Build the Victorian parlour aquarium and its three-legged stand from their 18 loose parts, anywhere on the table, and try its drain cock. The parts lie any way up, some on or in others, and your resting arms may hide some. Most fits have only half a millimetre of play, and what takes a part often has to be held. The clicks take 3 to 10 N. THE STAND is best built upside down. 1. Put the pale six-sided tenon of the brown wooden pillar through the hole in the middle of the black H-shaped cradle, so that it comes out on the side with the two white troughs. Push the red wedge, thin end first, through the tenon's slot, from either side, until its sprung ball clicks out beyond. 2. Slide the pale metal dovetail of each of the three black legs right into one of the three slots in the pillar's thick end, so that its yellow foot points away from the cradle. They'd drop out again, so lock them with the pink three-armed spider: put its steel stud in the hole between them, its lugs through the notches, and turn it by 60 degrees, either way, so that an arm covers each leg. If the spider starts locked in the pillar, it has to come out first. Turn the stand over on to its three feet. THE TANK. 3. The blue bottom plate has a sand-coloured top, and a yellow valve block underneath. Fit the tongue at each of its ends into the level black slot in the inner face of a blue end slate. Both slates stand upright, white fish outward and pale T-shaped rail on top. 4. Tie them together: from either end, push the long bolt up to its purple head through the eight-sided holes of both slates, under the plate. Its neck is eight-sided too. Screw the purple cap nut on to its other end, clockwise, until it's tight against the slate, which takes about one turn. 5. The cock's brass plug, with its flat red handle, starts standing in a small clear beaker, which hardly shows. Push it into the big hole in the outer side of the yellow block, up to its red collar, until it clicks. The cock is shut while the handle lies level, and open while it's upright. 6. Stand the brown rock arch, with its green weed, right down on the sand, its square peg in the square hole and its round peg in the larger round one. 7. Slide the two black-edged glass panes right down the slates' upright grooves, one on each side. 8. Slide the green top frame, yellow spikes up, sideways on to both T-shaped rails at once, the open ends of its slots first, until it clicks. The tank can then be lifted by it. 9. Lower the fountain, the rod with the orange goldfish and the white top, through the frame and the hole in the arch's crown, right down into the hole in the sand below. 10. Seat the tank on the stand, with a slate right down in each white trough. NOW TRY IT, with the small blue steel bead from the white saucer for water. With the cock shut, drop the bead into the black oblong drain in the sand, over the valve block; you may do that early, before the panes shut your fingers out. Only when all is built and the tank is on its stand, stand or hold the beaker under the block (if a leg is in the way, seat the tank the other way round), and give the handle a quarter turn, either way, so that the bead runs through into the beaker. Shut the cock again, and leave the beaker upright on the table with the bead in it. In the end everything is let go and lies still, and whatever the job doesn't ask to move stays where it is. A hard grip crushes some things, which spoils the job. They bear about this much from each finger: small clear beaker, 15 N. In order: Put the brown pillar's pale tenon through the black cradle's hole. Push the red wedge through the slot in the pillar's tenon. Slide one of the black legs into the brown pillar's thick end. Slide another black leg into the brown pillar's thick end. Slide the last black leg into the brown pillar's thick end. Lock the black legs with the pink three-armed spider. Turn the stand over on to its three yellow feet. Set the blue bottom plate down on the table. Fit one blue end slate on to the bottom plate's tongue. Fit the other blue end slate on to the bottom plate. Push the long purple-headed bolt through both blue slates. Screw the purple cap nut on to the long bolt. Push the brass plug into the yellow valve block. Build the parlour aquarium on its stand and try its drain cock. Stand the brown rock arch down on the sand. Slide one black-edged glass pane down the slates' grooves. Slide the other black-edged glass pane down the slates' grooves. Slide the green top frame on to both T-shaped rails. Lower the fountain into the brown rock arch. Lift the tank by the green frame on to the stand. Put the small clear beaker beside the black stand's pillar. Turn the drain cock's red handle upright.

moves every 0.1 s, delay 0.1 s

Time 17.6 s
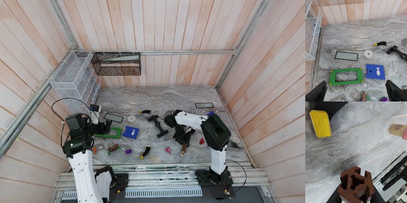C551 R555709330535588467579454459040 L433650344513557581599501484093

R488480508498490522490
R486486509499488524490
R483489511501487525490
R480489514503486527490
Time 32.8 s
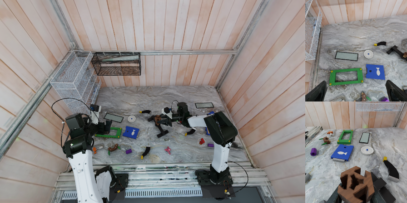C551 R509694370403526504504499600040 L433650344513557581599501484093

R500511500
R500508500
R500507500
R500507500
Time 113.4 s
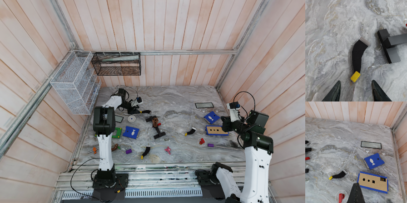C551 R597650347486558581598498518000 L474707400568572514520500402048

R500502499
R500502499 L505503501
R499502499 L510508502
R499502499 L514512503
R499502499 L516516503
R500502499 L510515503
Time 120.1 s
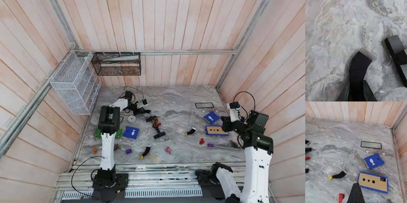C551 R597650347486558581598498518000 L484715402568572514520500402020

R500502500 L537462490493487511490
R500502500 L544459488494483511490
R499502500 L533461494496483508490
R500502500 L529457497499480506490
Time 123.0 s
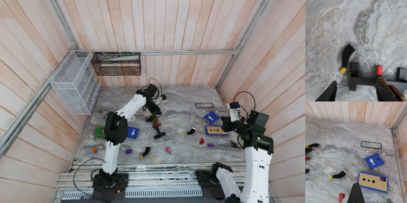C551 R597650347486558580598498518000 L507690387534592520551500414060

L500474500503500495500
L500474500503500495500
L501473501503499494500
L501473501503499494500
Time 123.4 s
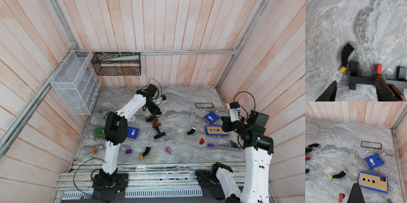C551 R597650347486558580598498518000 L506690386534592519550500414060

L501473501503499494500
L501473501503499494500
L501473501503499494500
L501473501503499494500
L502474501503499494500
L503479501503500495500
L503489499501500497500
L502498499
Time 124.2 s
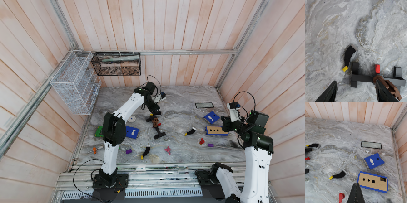C551 R597650347486558580598498518000 L506683387538590523550501414060

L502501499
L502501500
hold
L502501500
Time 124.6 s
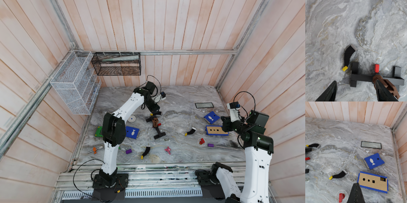C551 R597650347486558580598498518000 L506683387538590523551500414060

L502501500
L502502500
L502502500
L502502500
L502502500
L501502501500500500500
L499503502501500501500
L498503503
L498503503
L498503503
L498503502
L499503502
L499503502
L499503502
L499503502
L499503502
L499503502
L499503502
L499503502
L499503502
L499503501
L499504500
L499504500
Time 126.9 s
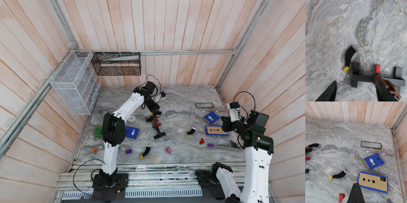C551 R597650347486558580598498518000 L506683388538589524551501414060

L499504500
L499504499
L499504499
R490508507500496499514 L496504488497497502500
R479516515499491499508 L494505477496495503500
R472524521498488498505 L492503467494492503500
R473530524497488498500 L492497465495490502500
R476532527496490498505 L496493465496489501500
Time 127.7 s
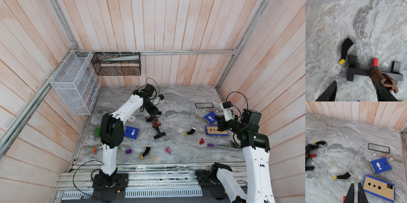C551 R587654351475559577594497533006 L502685380533592521556499417060

R476530528497490497505 L496496464496489501500
R475528528499489497509 L495500465495488502500
R474528527499489497507 L493503465495488502500
R473526526500488497500 L493503465495488503500
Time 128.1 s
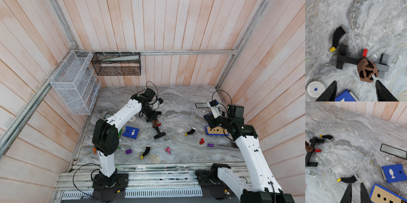C551 R578664359465564569589499546017 L501683369530593520563497422060

R472526527501487497506 L493505465496487503500
R471528526500487497506 L493505465496487503500
R470529525500486497500 L492507465496487503500
R469529524500485497507 L492509466496487503500
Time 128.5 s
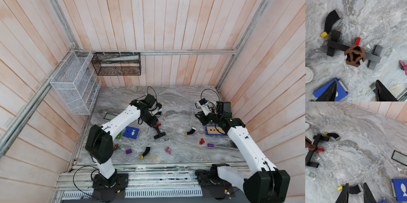C551 R569672367458567561582498558023 L498684357525595520570496429060

R468527524501484498506 L492510466496487503500
R467523525502484498500 L492512466497487503500
R465518526503483499507 L492513467497487503496
R464515526504483500507 L491514468498487504500
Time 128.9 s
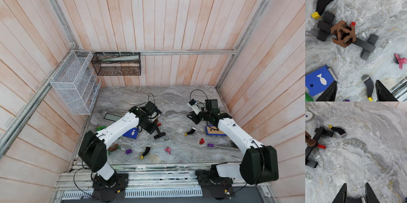C551 R561681372452570553573499568030 L497687348522596519576495435060

R465516525503482500500 L491514469498487504500
R465519523502482500506 L491516469498487504500
R464521522501482500506 L490517469498487503500
R464523521501482500500 L490518470499487503500
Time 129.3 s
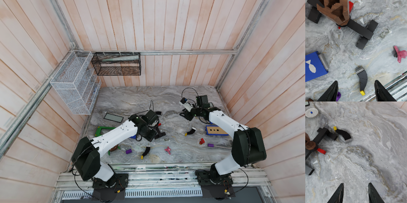C551 R549689382445571543560498580040 L494691336517597519583497444057

R464523519501482500506 L490518470500487503495
R464524519500482500506 L491518470501487504495
R464524518500482500500 L490518471501487504500
R466525515499483500506 L491518477501488503500
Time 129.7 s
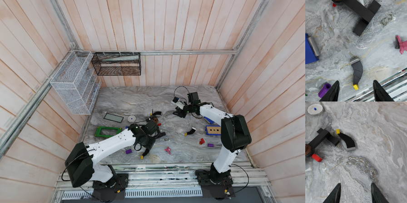C551 R538695391439571535546496589046 L493695325514597521587498451053

R471525508497485499506 L490518483501488503500
R477524502496487499500 L492516489501490503500
R481521499496489499500 L493515491501492503500
R485519497495491500500 L494512493501494503500
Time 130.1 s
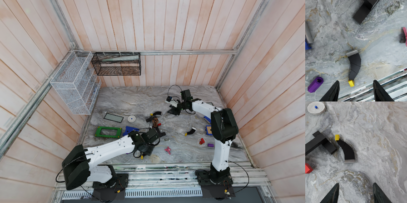C551 R530700396436571528535495593051 L491700321512597523591499458053

R487519495495493500500 L494512496501495503500
R489518493495495500500 L495511498501496503500
R490518492495496500500 L495512499501497503500
R491517492495497500500 L495513499500498504500
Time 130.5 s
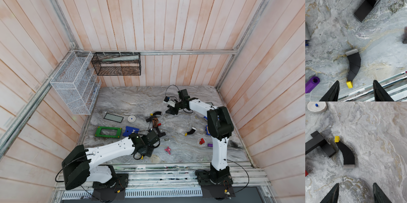C551 R528703397435572525532495595051 L491701320512596524592498460053

R491516494496497500500 L495513499500498504500
R491516495496497501500 L495514500500499504500
R492515496497498501500 L494514499499499505500
R494513496497498501500 L493513499499499506500
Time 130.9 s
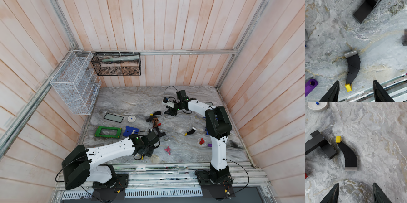C551 R526705397435572524530496595051 L492703320513596525592497461053

R495510495497498501500 L493511498499499506500
R496509494497498501500 L493510498499499505500
R496509494497498500500 L493509498499499505500
R496509494497498501500 L492509498499499506500
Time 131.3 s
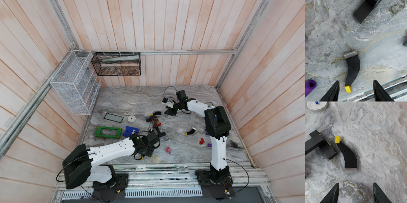C551 R525706398435572524530495595051 L492703321513596525592497461053

R496509494496498501500 L492509497499499506500
R497510495496499501500 L492509497499499506500
R497510494496499500500 L492509497499499506500
R497510494496498500500 L492509497499499506500
R497510494496498500500 L492509497499499506500
R497510494496498500500 L492509497499499506500
R498512492496499500500 L492509497499499506500
R498512492495499500500 L492508497499499505500
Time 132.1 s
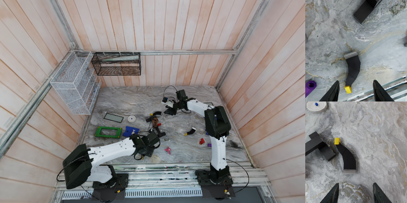C551 R525705398435572524530495595051 L492704321512596525592499461053

R498511492496499500500 L493506497499499504500
R499511492496499500500 L494504498
R499510492496499500500 L496502498
R499510492496499500500 L497502498
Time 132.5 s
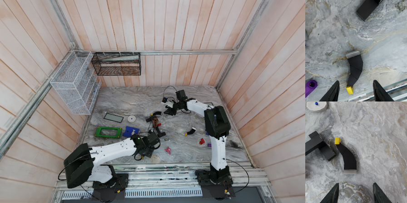C551 R525705398435572524530495595051 L491705320510596525592500462053

R499510492496499500500 L497502498
R499510492496499500500 L497502498
R499510492496499500500 L497502498
R499510493496499500500 L497502498
R500509493497499500500 L497502498
R501507494 L497502498
R501505495 L498501499
R501503497
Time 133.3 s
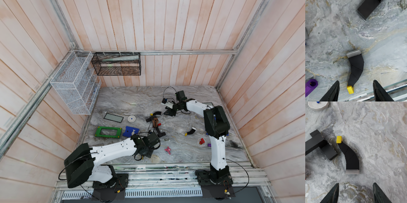C551 R524707397434572522529497596051 L490705320509597524592501462053

R501503497
R501502498
R501502498
R501502498
R501502498
R501502498
R501502498
R501502498
R501502498
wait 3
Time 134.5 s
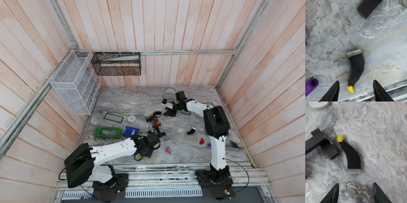C551 R525708396434573521529498596051 L490705320508597524592502462053

hold
hold
R500501500
R499501499
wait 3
R499499501
R499499501
R499499501
R499499502
R499499502
R499499502
R499499502
R499499502
R500499502
hold
hold
R495506501
R491511502499500500500
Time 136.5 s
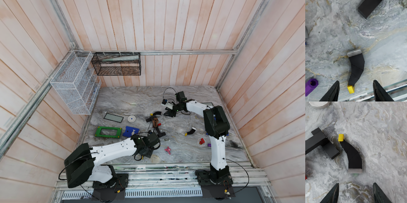C551 R524708396434572521529498596051 L490705320508597524592502462053

R491512502
R491513502
R492507506
R492502509
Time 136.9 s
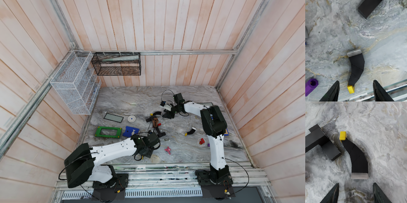C551 R521714394434573518527501596051 L490705320508597524592502462053

R494500509503502500500
R495499509503502500500
R495500509503502500500
R495503509
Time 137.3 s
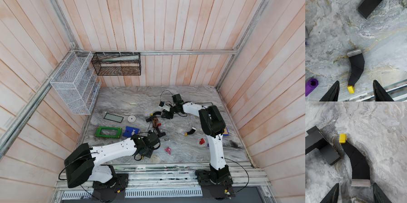C551 R519715395434572519527500596051 L490705320508597524592502462053

R495505509
R496502509
R498500508501502499500
R500500507501502498500
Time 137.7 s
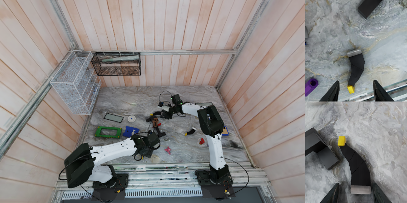C551 R518716395433572519527500596051 L490705320508597524592502462053

R502500507501502498500
R502500506501502498500
R502500506501502498500
R502500506501502498500
R502500506501502498500
R502500506501502498500
R502500506501502498500
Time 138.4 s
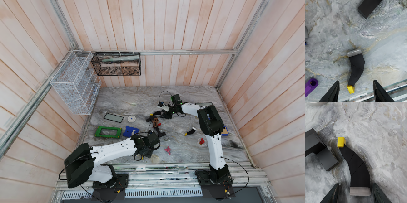C551 R517716396433572519527500596051 L490705320508597524592502462053

R502500505
R502500503
R502500501
hold
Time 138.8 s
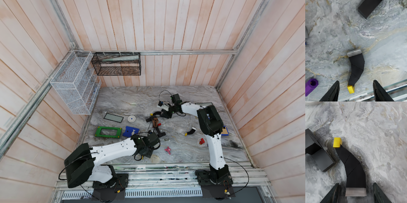C551 R518716397434572521528498596051 L490705320508597524592502462053

hold
hold
R501501499499501500462
R501500499499500500462
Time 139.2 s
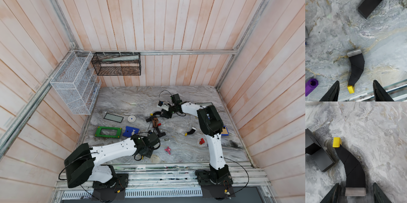C551 R518716397434572521529498596043 L490705320508597524592502462053

R501500499500500500480
R501500499500500500487
R501500500500500500487
R501500500500500500487
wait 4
R500492499
R500484499
R501475499
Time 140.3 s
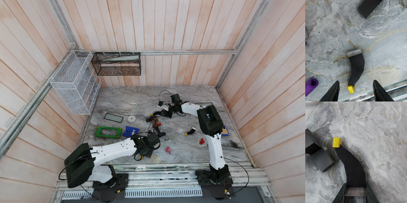C551 R518716397435573520529499596028 L490705320508597524592502462053

R500467500
R500456500
R499444501503499502490
R511442495504494500490
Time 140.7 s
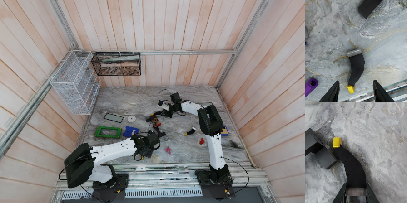C551 R519713396437576517529503596028 L490705320508597524592502462053

R523445489505488499490
R525456484504486499490
R532472480503484499490
R534484476502481500490
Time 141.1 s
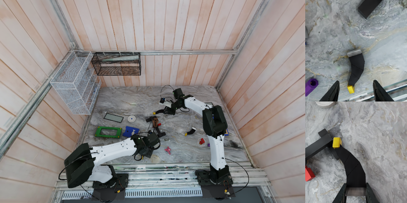C551 R526705394439578513521501598028 L490705320508597524592502462053

R533489473501479501490
R534491471501478503490
R534494469501478506490
R532496469500478507490
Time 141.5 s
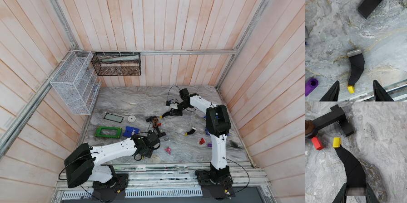C551 R536707390441580503506501600028 L490705320508597524592502462053

R523496471500482507490
R518495473500484509490
R514498474499487510490
R514498475498489510490
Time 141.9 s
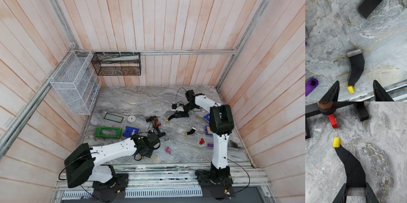C551 R546709385439579494489499599028 L490705320508597524592502462053

R513498478497491509490
R510497480497492509490
R506498481496493509490
R505499481495494508490
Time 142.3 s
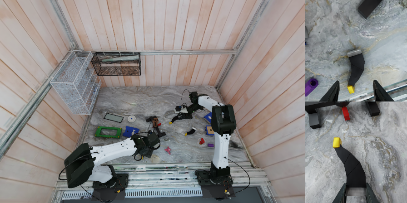C551 R550709383437577492483497598028 L490705320508597524592502462053

R504501481494495508490
R504501482494496507490
R505501482494496507490
R503500483494497507490
